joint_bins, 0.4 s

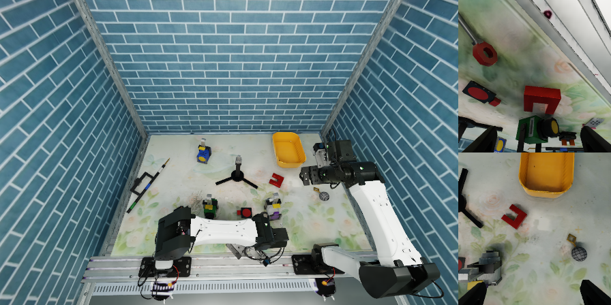R joints 4 66 76 -69 -1 -2, 270 -282 249, 51 6 -86, 11 -99 0, 92. L joints -84 108 83 -77 -19 48, 84 9 91, 30 21 -93, -71 70 -7, 83. Camera -127 61 877, 64 -2 -77, -2 -100 1

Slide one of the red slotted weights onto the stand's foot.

128 128 128 128 128 128 255 130 128 113 144 126 134 228
